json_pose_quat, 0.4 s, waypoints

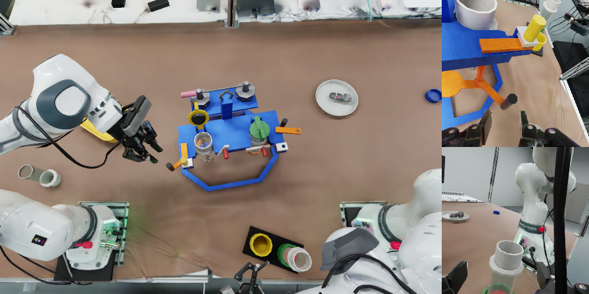R -144 -114 199, 53 -83 -16, -81 -55 21, 84. L 201 248 251, -37 -51 -78, -93 19 32, 36. Camera -14 30 934, 33 2 -94, 0 -100 -2
{"right": {"position": [-0.144, -0.114, 0.199], "rotation": [0.370, 0.702, -0.293, 0.533], "gripper": 0.084}, "left": {"position": [0.201, 0.248, 0.251], "rotation": [0.328, 0.634, -0.697, 0.068], "gripper": 0.036}}

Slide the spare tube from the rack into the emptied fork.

{"right": {"position": [-0.155, -0.103, 0.130], "rotation": [0.334, 0.669, -0.370, 0.552], "gripper": 0.085}}
